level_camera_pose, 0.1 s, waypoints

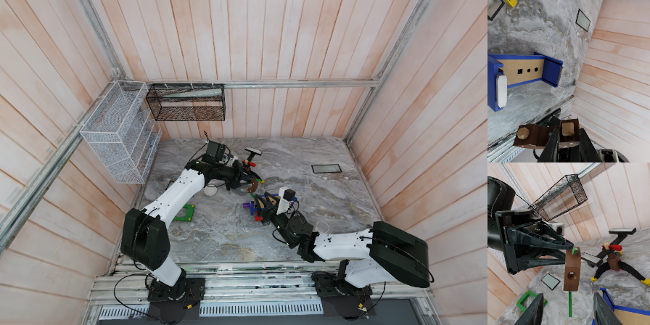R 66 668 380, -52 -5 85, 74 48 48, 47. L 25 652 445, 84 53 13, 48 -83 28, 20. Camera 880, 0 78 63, 100 0 0
R516667345448495585574548548047 L506663361584553513548417528020

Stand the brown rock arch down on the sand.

R517666346449493586574548547047 L507659362586549515546414522005
